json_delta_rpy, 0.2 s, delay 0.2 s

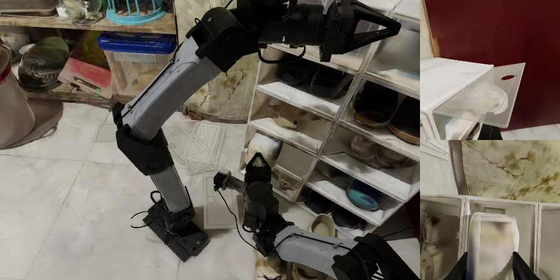R 245 217 169, 83 55 -5, 2 6 100, 49. L 253 66 608, 48 -88 7, -88 -48 2, 0. Camera -196 5 786, 50 45 -74, 67 -74 0

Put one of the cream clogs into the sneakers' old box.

{"right": {"position": {"x": 7.2, "y": 0.0, "z": -5.7}, "rotation": {"roll": -0.1, "pitch": 0.0, "yaw": -0.6}, "grip": 0.76}, "left": {"position": {"x": 0.9, "y": -0.7, "z": -2.4}, "rotation": {"roll": 0.5, "pitch": 1.0, "yaw": -0.3}}}
